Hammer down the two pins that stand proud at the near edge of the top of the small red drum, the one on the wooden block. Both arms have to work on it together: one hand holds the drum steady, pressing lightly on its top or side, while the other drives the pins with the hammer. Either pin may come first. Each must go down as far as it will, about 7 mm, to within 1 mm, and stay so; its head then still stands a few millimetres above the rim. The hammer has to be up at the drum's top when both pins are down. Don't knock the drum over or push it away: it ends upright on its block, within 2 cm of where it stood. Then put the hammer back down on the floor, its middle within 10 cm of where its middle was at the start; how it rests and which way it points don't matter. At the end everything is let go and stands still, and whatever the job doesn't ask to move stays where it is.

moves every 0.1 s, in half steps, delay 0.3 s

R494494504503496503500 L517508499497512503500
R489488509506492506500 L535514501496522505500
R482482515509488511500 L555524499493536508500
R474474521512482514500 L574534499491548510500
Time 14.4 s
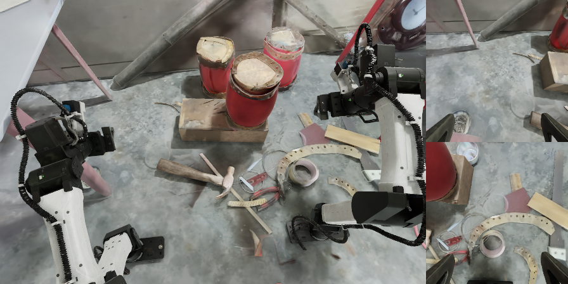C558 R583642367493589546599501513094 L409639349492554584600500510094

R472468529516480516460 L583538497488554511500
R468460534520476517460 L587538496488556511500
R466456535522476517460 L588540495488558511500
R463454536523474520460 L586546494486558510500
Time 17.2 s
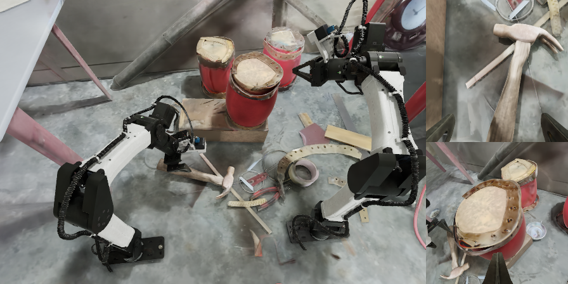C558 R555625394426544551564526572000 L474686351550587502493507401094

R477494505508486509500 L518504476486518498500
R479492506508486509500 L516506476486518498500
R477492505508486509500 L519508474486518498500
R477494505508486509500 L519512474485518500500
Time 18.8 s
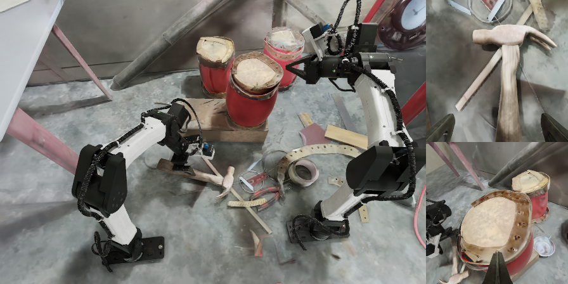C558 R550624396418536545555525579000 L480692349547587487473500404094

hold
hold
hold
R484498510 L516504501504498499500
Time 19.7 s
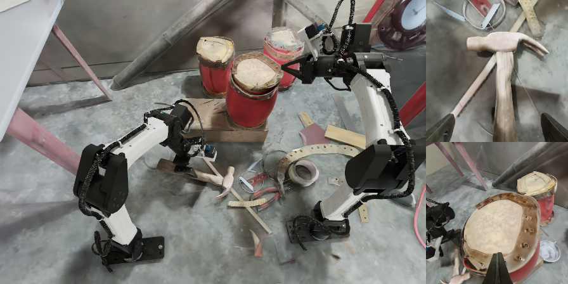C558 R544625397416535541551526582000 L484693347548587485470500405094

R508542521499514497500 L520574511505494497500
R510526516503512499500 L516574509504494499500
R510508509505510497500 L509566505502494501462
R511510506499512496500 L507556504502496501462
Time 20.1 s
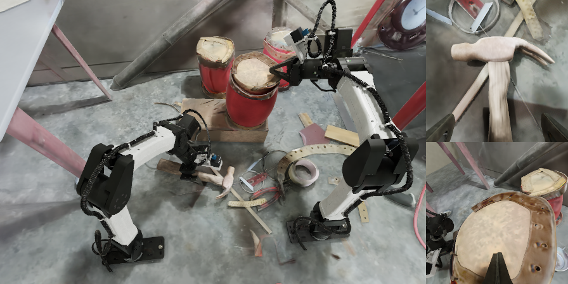C558 R540632400416535540551527582000 L487702343548586484469499405094

R511510506497512497500 L506540508502496501481
R510510503495512496500 L504526508
R510510503495510496500 L503516509504496499500
R510510501493510496500 L502514507504496499500
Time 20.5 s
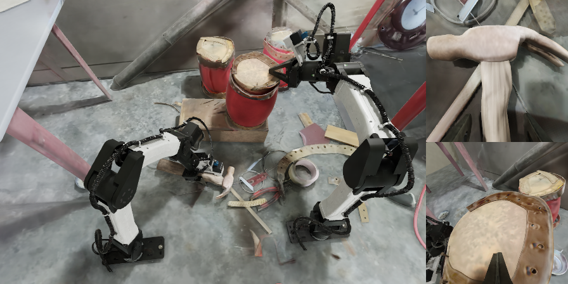C558 R539632401415533542550524583000 L488710342547586482469497405056

R510510501493510496500 L502514507504496501460
R508510501495508496500 L501514504502496501460
R508510501495506496500 L501512504502496501463
R508508501494504498500 L499512504502496501468
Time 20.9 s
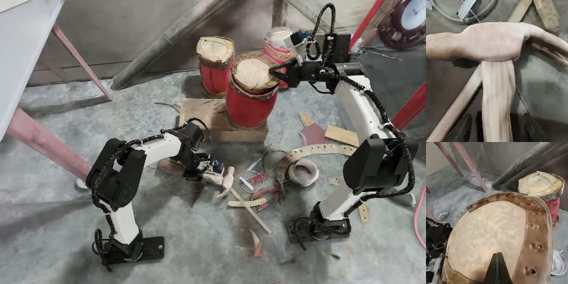C558 R539632401416533543552524582000 L488711343547586483469498405037

R506508500494504498500 L499512504502498501468
R504508499494502498500 L499512504504498501468
R503508497 L499496504
R503506499 L499482504
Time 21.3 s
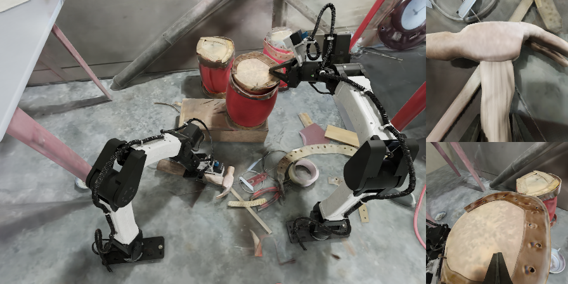C558 R540632402417533545553523581000 L488711342547586483470497405033

R503504499 L499458504
R503506499 L499440504
R503504499 L500426506
R503504499 L502416507
R501504498 L507408511506500494490
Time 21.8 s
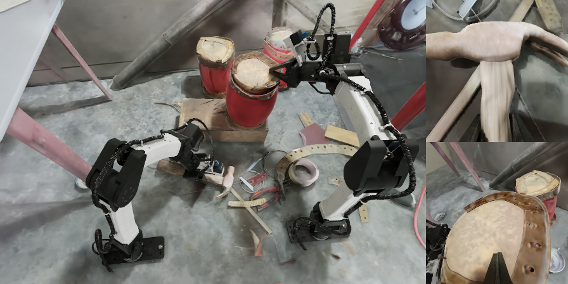C558 R540632402417534545553523581000 L488711342547587483470497405033

R501504498 L511404512509500490490
R500504500 L511406512509500490490
L511410510509500490490
L511412510509500490490
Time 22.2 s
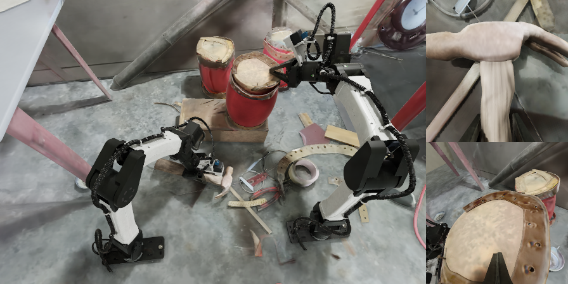C558 R540632402418534545554524581000 L487708342543588480471493405033

R500504500 L510414509512500489490
L510412509512500489490
L510416509512500489490
L511422512512500489490
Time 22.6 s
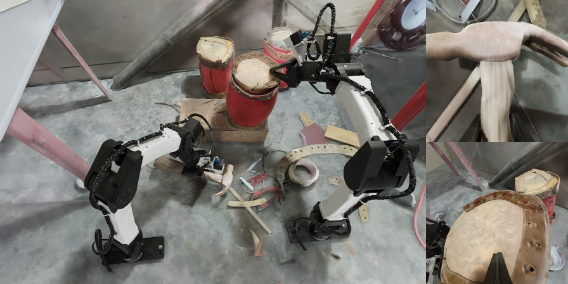C558 R540632402418535545554524581000 L487705342543588480471492405033

L511428512512500489490
R500504500 L511430510512500489490
R500504500 L511430512512500489490
L511430512512500489490
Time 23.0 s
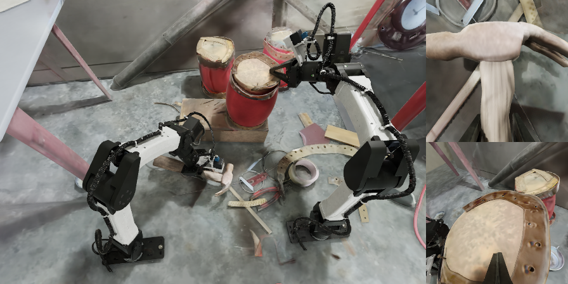C558 R540632401418535545554524581000 L487703342543588480471492405033

L511438512512500489490
R500504500 L508456507509500490490
L504480499
L503498497
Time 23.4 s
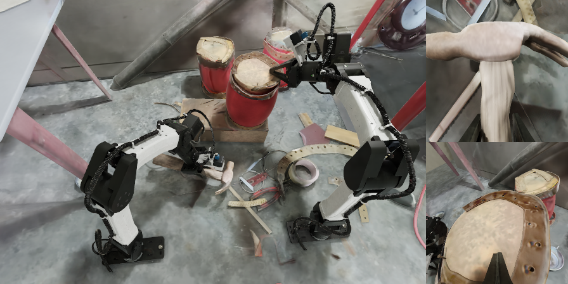C558 R540632401418535545554523581000 L487697343545588484471497404033

L503504497
L504502499
L504502501
L504504501
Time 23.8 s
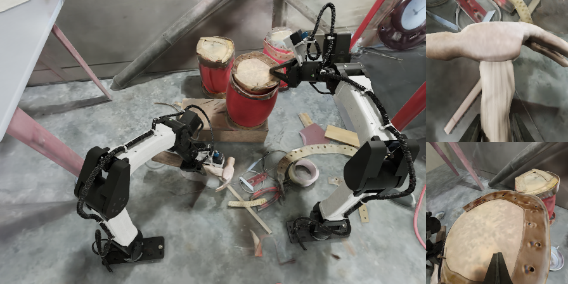C558 R540632401418535545554523581000 L487694343546588485470499404033

L504504501
L501504503
L501504503
L501504503
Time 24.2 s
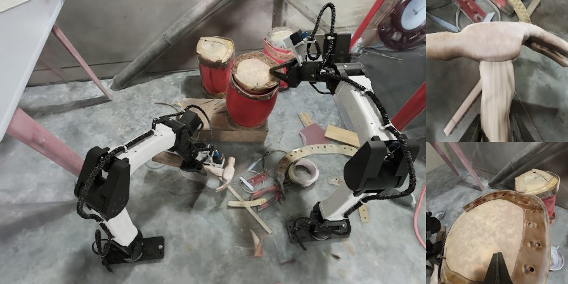C558 R540632401418535545554523581000 L488694343547587485470499405033

L501504503
R500504500 L503486505501488498490
R500506500 L504468506500476494490
R500508500 L506444508502464488490
R500510500 L509420511506456483490
R499510502 L510406514505452478490
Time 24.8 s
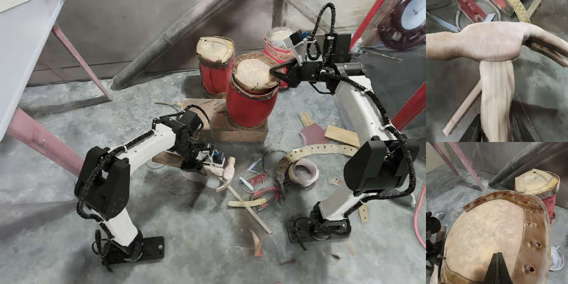C558 R540632401418535545554523581000 L488693343547587485474497403033

R499512502 L512406516504450474490
R499514502 L511412518502448473490
R499516502 L513414519501448471490
R499516502 L514410521500450466490
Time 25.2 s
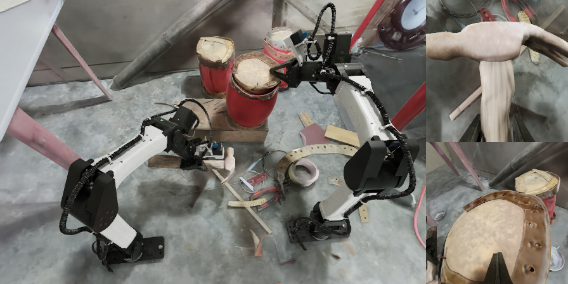C558 R540632401418534545554524581000 L489681343556583497495500400033

R500516500 L517406526501450463490
R500516500 L517400531502452461490
R502516501 L518396535503454459490
R502516501 L519392538504456455490
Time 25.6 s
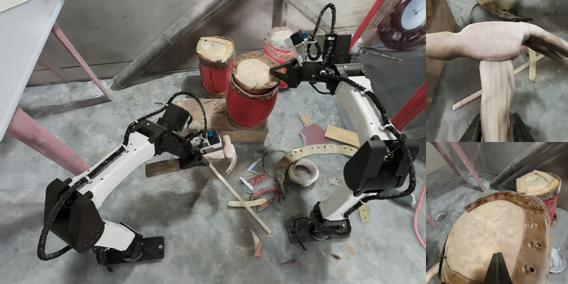C558 R540632401417533544553523582000 L489670343564577508519494402033

R500516500 L519386540505456451490
R500516500 L518380542506458449490
R502516501 L518374543506460447490
R502516501 L519372546507462446490
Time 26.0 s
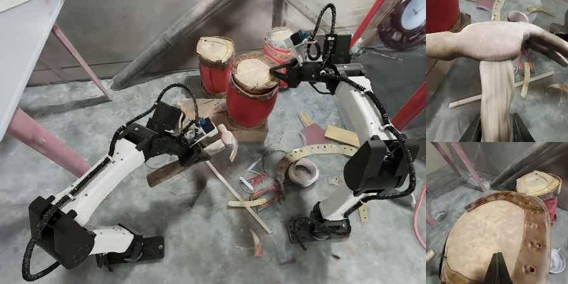C558 R540632401417533544553523582000 L490659343571568518539483409033

R502516501 L520366548508464442490
R502516501 L520358548509466440490
R502516501 L518352550511468439490
R502516501 L518346550512470437490
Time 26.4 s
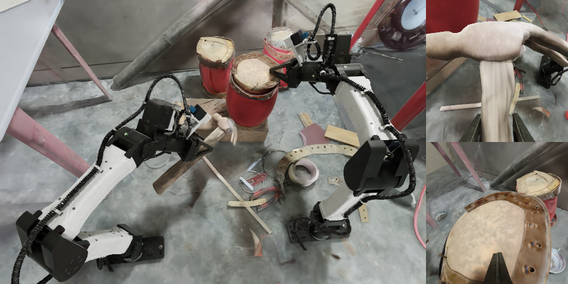C558 R540632401417533544553523582000 L492649344578556526550467420033

R502516501 L518340550513472435490
R502516501 L513358544520478445490
R502516501 L513350544522480444490
R502516501 L513340544521480442490
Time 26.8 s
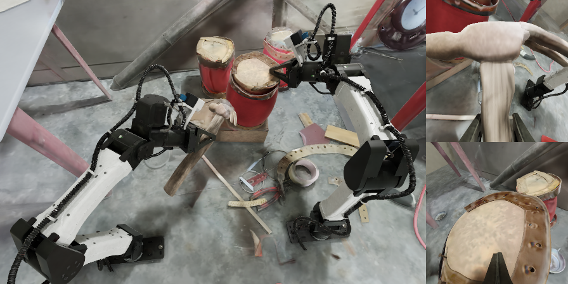C558 R540632401417533544553523582000 L494639347584543532552447433033

R502516501 L510352541527484450490
R502516501 L511342544526484445490
R502516501 L509358538531486455490
R502516501 L513344546527486448490
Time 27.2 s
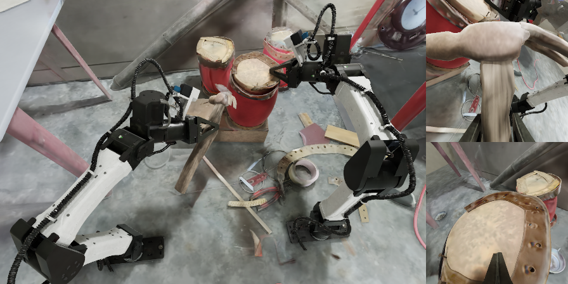C558 R540632401417533544553523582000 L496632350588532535547433443033

R502516501 L509358543531486455490
R502516501 L515348551524486453490
R502516501 L509362545527486460490
R502516501 L514350549520486458490
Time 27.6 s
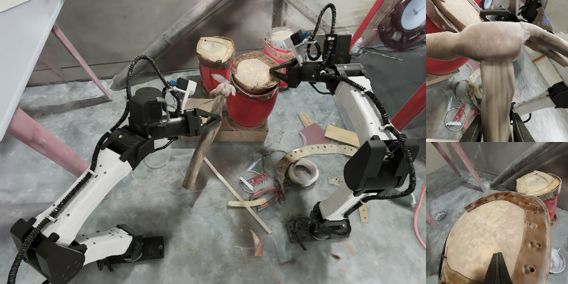C558 R540632401417533544553523582000 L498626351590523537540424449033

R502516501 L519350552510486457490
R502516501 L514360549514488463490
R502516501 L515364551506486462490
R502516501 L520376555498486461490
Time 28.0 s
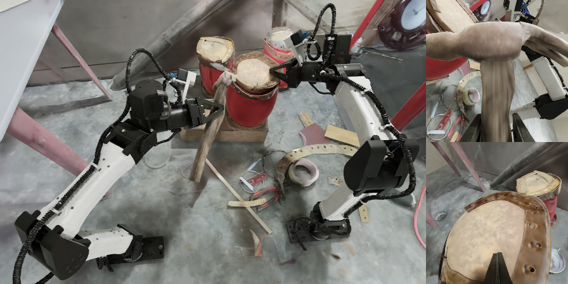C558 R540632401417533544553523582000 L501619356591518537533416458033

R502516501 L529378566489486461490
R502516501 L536396572483486461490
R502516501 L537414569481488462490
R502516501 L525426552490488467490
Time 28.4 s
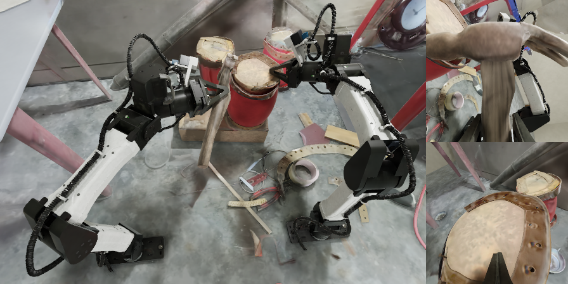C558 R540632401417533544553523582000 L504610362592513537525408470033

R502516501 L521430547495488471490
R502516501 L518424542501488471490
R502516501 L518416542505488470490
R502516501 L516416537511488472490
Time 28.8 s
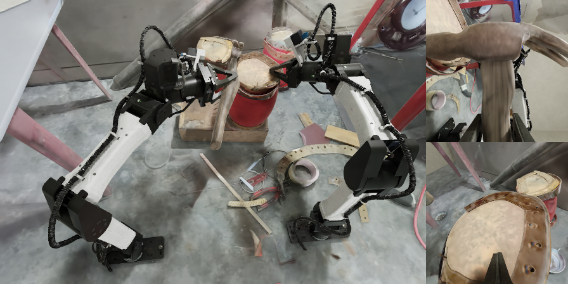C558 R540632401417533544553523582000 L510611369592514536518402492033

R502516501 L512418533517488474490
R502516501 L513418531521488475490
R502516501 L513416531522488476490
R502516501 L512412533524488476490
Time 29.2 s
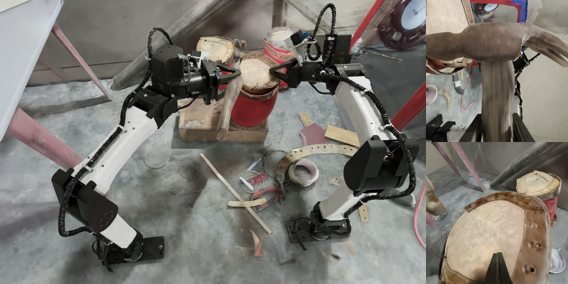C558 R540632401417533544553523582000 L512612373592515536514401505033

R502516501 L512412535526488477490
R502516501 L507410530528488478490
R502516501 L503412524532488479490
R502516501 L502412521534488479490
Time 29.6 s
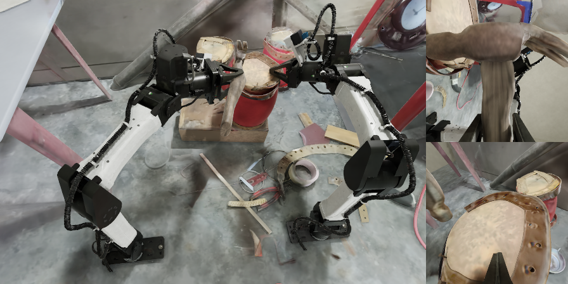C558 R540632401417533544553523582000 L514613375592515535512401511033

R502516501 L502410521534488479490
R502516501 L502410521536488480490
R502516501 L502410521536488480490
R502516501 L500414519535488482490
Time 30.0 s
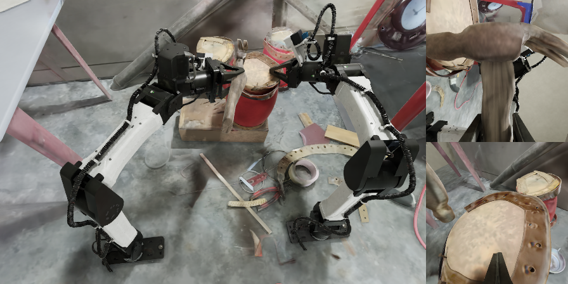C558 R540632401417533544553523582000 L515613375592515535511401513033

R502516501 L498422518533488481490
R502516501 L496434518528488484490
R502516501 L495448515525492487490
R502516501 L497456510520494490490
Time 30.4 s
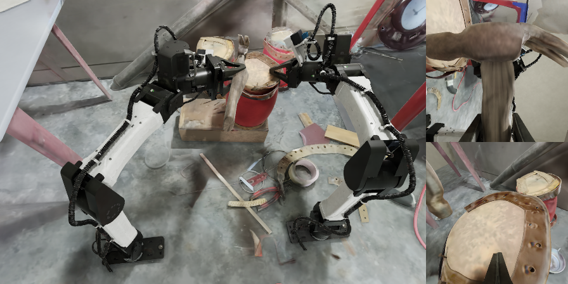C558 R540632401417533544553523582000 L515608376592511537508401508033

R502516501 L498464506516498490490
R502516501 L499470502513498492490
R502516501 L500478500510500495490
R502516501 L500488500506500496490
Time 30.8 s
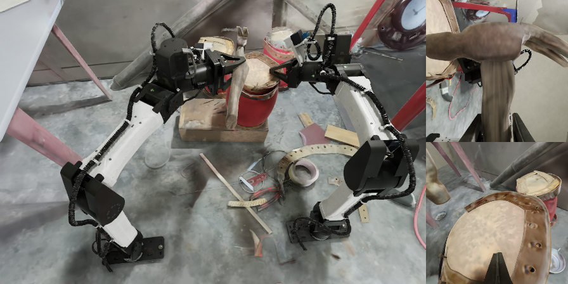C558 R540632401417533544553523582000 L515604378591506541505400502033

R502516501 L500496500
R502516501
R502516501 L500506500
R502516501 L500508500
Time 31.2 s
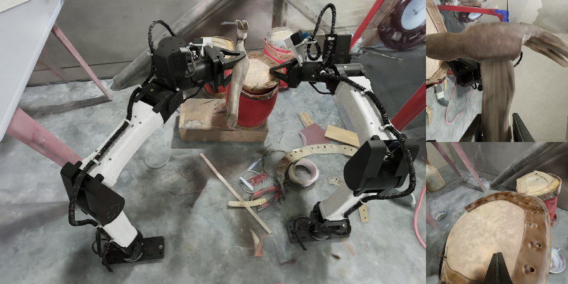C558 R540632401417533544553523582000 L515601378591501541502400497033

R502516501 L500508500
R502516501 L500508500
R502516501 L500508500
R502516501 L500508500
R502516501 L500508500
R502516501 L500508500
R502516501 L516514488
R502516501 L531520476
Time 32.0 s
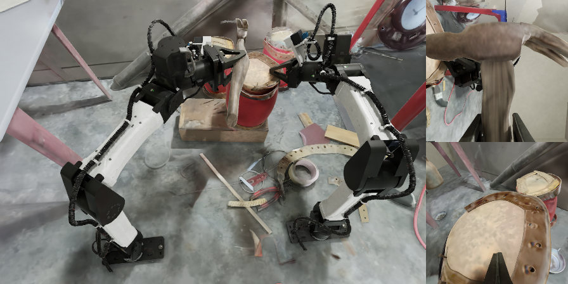C558 R540632401417533544553523582000 L515601378591500541501400497033

R502516501 L547530465
R502516501 L553532458
R502516501 L547526458
R502516501 L535512463507496498490
R502516501 L522502471510494495490
R502516501 L514492475511492493490
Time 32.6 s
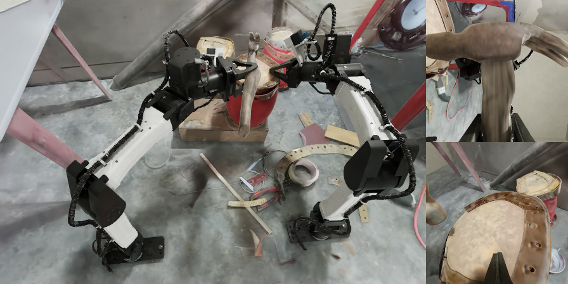C558 R540632401417533544553523582000 L525610371592505538505400502033

R502516501 L504454480511494493490
R502516501 L497422484508496494490
R500516500 L490452486508498496490
R500516500 L488488492508496494490
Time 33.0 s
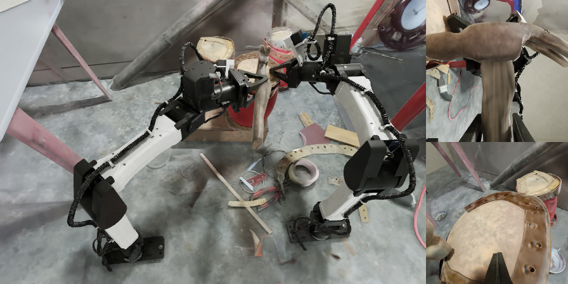C558 R540632401417533544553523582000 L531614369592505540505400501033

R500516500 L489546494505496497490
R502516501 L490576493
R500516500 L487568489
R500516500 L488524492
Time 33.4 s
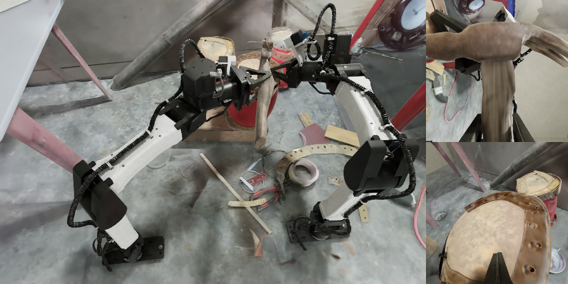C558 R540632401417533544553523582000 L531614368592504540504400500033

R500516500 L493490496492498506490
R500516500 L494462498489498509490
R500516500 L494438498489498509490
R500516500 L494476498494498504490
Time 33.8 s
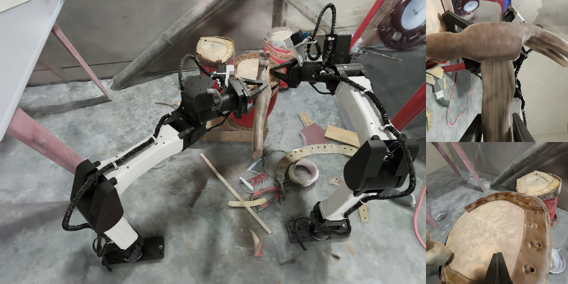C558 R540632401417533544553523582000 L530616367592496540499400492033

R500516500 L494528498494498504490
R500516500 L497588501492498506490
R500516500 L496606501494498506490
R500516500 L492528498
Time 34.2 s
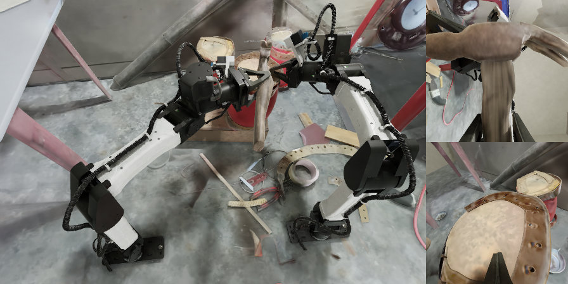C558 R540632401417533544553523582000 L530610367592498540500400495033

R500516500 L494490498492496504490
R500516500 L494462500489496507490
R500516500 L494438500489496507490
R500516500 L494474498494498504490
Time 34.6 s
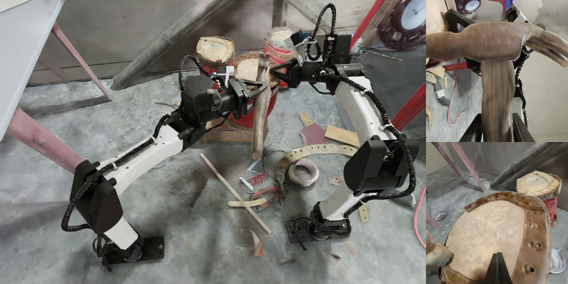C558 R540632401417533544553523582000 L530617367592497540500400493033

R500514500 L496526501
R500514500 L497584501494498506490
R500516500 L497604501494498504490
R500516500 L494512498
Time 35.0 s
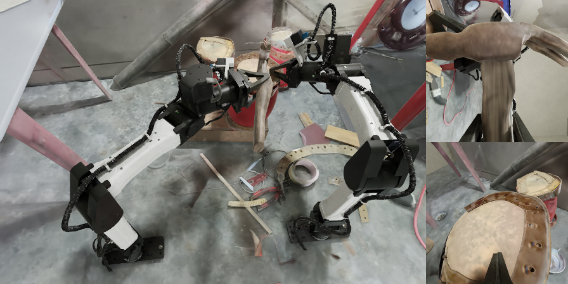C558 R540632401417533544553523582000 L530610367592499540501400495033

R500516500 L494460500492498506490
R500516500 L517448499489498509490
R500516500 L539444496492498506490
R500514500 L544476493497498503490
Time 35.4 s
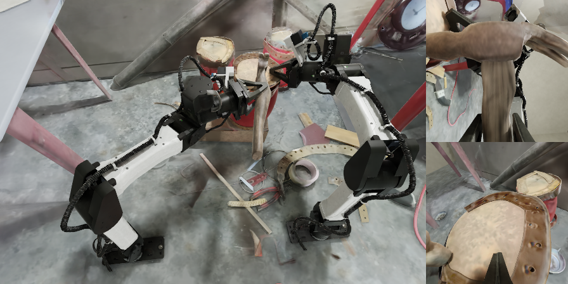C558 R540632401417533544553523582000 L530616367592498540501400494033

R500516500 L544520495494498506490
R500514500 L527524502491496510490
R500514500 L510504514491494508490
R500516500 L498516514494494504490
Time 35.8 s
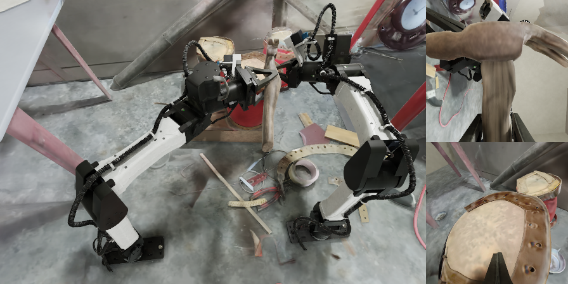C558 R540632401417533544553523582000 L536607364592497538499400494033

R500516500 L492528506
R500516500 L491556501
R500516500 L491578501
R500516500 L489528501
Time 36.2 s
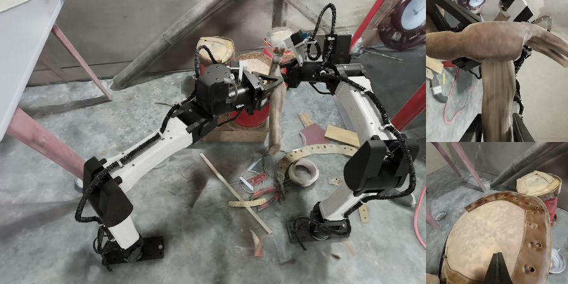C558 R540632401417533544553523582000 L539613366592502539503400498033

R500516500 L491494503494496506490
R500514500 L492468504490496511490
R500516500 L492442504491496510490
R500516500 L492478504494496506490
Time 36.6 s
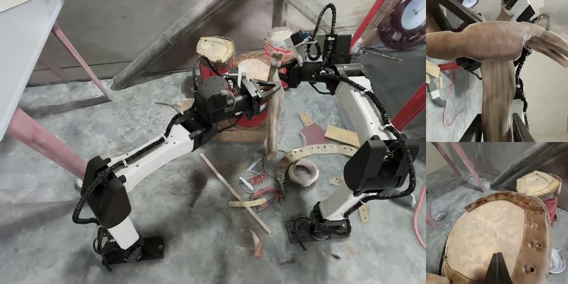C558 R540632401417533544553523582000 L538616365592496539499400493033

R500516500 L492530504497496503490
R500516500 L496584507494496506490
R500516500 L494604504494496504490
R500516500 L491528501
